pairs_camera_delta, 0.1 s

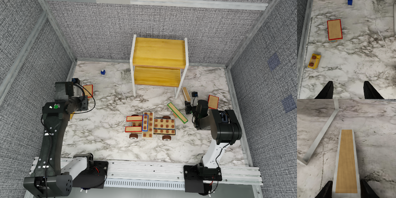R 266 20 1095, -16 -49 85, 98 -14 11, 42. L -329 12 829, -3 -11 99, 100 -2 3, 45. Camera 981, 2 -48 -88

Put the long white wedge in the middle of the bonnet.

R: position x=+0 y=+0 z=+0 rotation rx=+0.1 ry=+0.0 rz=+0.0 grip=-42 | L: position x=+0 y=+0 z=+0 rotation rx=+0.0 ry=-0.1 rz=+0.0 grip=+1
